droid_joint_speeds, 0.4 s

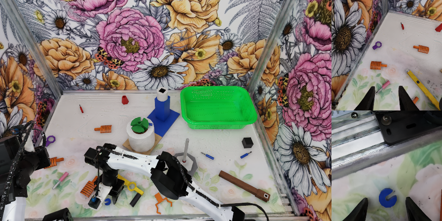R joints 67 147 130 -74 -29 -94, 117 176 19, -46 17 -87, 34 94 0, 56. L joints 21 39 56 -57 0 0, 203 380 252, 72 26 -64, 34 -94 0, 35. Camera -145 -50 876, 65 -1 -76, -2 -100 0

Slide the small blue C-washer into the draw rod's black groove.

[0.00, 0.00, -0.02, 0.01, 0.00, 0.00, 0.39, 0.00, 0.00, 0.00, 0.00, 0.00, 0.00, 0.61]
